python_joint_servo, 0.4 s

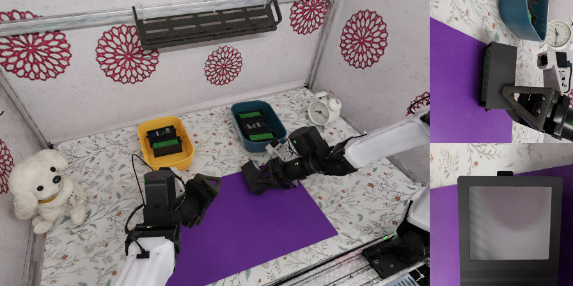R joints 29 95 37 15 -25 52, 304 -57 41, 37 68 -63, -5 -67 -74, 41. L joints -18 64 26 7 36 -57, 265 118 131, 48 -77 -43, 3 -48 88, 68. Camera -80 239 651, 67 -25 -69, -36 -93 0
right.servo_j([0.512, 1.661, 0.651, 0.261, -0.444, 0.915])
right.gripper.move(0.041)
left.servo_j([-0.318, 1.109, 0.460, 0.118, 0.625, -0.993])
left.gripper.move(0.068)

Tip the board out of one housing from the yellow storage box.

right.servo_j([0.642, 1.664, 0.868, -0.221, -0.135, 0.832])
right.gripper.move(0.000)
